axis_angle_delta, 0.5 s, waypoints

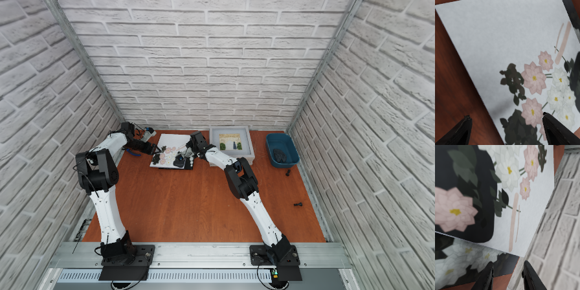R 543 112 55, 57 56 -60, 43 42 80, 33. L 521 318 59, 35 -45 -82, -48 -84 26, 76. Camera -45 -57 802, 63 -1 -78, 0 -100 1

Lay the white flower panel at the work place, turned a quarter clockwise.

right position: -0.5 0.0 -3.0; rotation: -0.18 0.98 0.10 2.6; gripper: 3.2
left position: -0.1 0.1 -2.0; rotation: 0.00 1.00 0.00 1.6; gripper: 7.5
